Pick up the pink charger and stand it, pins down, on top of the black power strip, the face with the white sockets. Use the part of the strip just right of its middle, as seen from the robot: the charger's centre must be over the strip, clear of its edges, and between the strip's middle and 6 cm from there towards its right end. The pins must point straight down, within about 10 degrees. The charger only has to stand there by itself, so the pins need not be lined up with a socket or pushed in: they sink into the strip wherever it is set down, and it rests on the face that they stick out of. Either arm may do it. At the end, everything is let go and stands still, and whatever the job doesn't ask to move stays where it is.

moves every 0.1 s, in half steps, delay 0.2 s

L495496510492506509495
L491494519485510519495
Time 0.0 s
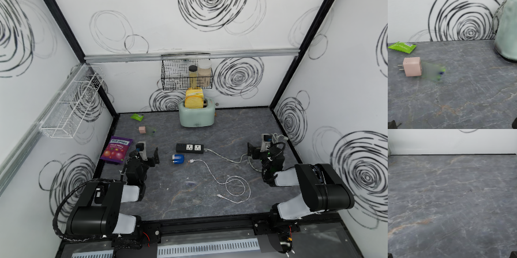C550 R588677377495528596600501505092 L440671364500518598600500500092

L486482539477520534492
L483478551469528544494
L484492553459534552492
L488510545449538554494
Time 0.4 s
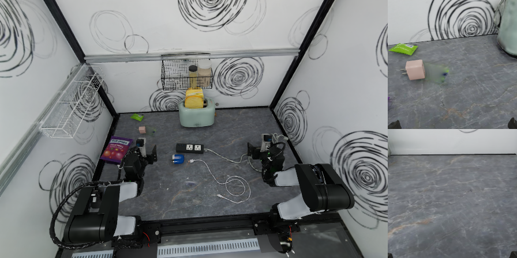C550 R588677377495528596600501505092 L437666370501525597599512496083

L489524541443540556492
L486536539441540557494
L483544536439540555492
L482544532441538555494
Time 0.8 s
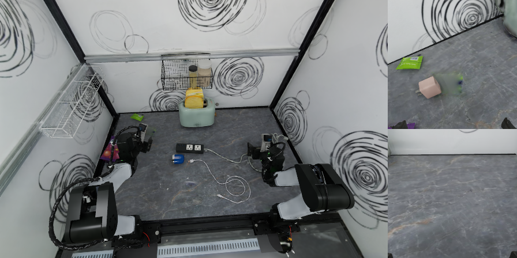C550 R588677377495528596600501505092 L433662382506543590590536477073

L480540533443538554492
L476538532445538555494
L471540529446536557500
L470542525446534557500
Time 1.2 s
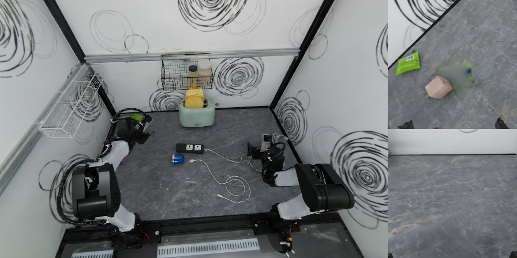C550 R588677377495528596600501505092 L430664392505564576572550453063

L469546524444534558500
L469548522444534558500
L472554519444534558500
L471556515444534558500
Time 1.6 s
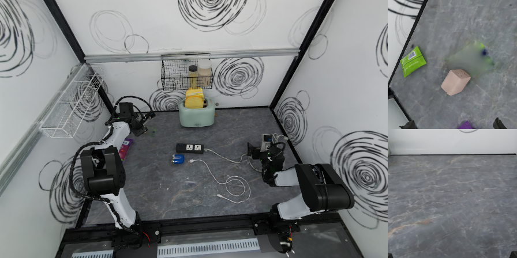C550 R588677377495528596600501505092 L423667401495579561549555432062

L471558508445532555500
L470556505449530552500
L475550493454524543500
L478542488460520535500
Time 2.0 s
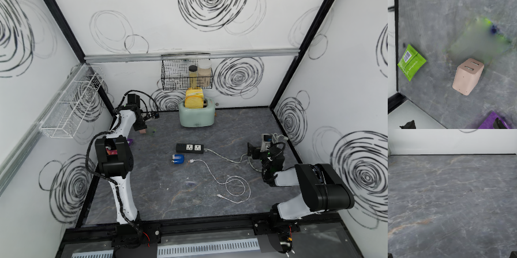C550 R588677377495528596600501505092 L419674409481587545523549416062

L486528481471512523500
L492518479479508514500
L498512480485504506500
L500510487490504503500
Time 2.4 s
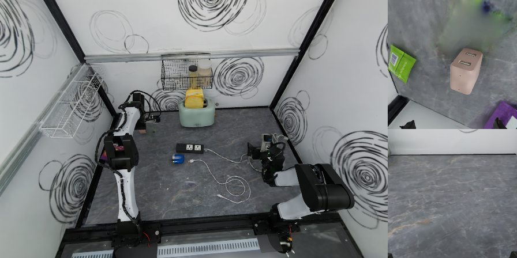C550 R588677377495528596600501505092 L417678409472589536511540409062

L502508491492502502500
L502508493492502502500
L502508493494502502500
L504510493494502500500
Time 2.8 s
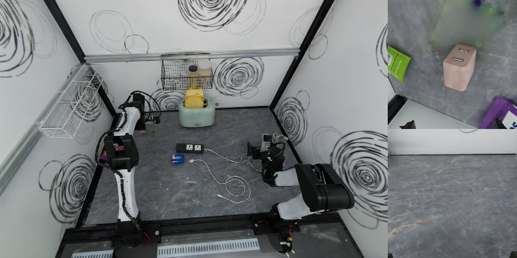C550 R588677377495528596600501505092 L417678408471589535509539408062

L504512493494502500500
L504512493494502500500
L513536500492502500500
L519558509487500500500
L515580516487500500500
L506584515487500500500
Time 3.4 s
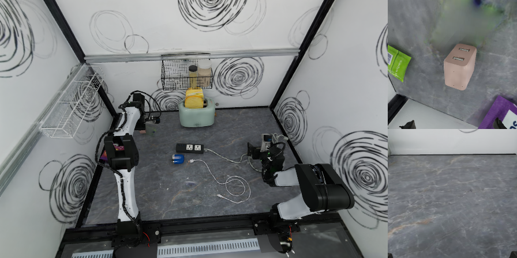C550 R588677377495528596600501505092 L417679409471589535509538408062

L496572507489498499500
L492544509
L491530513
L493524510
